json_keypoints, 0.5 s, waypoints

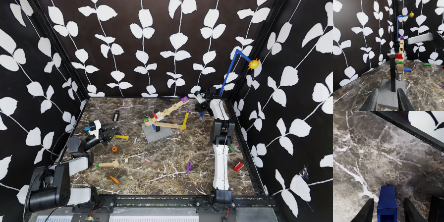R 614 -294 41, 46 28 -84, 52 -85 0, 44. L 309 209 241, 57 -81 13, -81 -58 -5, 28. Camera -118 -48 892, 64 -1 -77, 0 -100 1
{"right": {"points": [558.2, -327.9, 142.1, 597.0, -266.9, 41.2, 630.2, -321.2, 41.2]}, "left": {"points": [240.4, 305.7, 225.8, 289.6, 194.6, 240.0, 328.6, 222.6, 242.6]}}

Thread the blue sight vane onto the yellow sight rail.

{"right": {"points": [558.9, -330.4, 142.0, 609.2, -287.3, 41.4, 619.8, -304.3, 41.4]}, "left": {"points": [240.0, 305.3, 225.6, 289.3, 194.1, 239.6, 328.6, 222.6, 242.6]}}
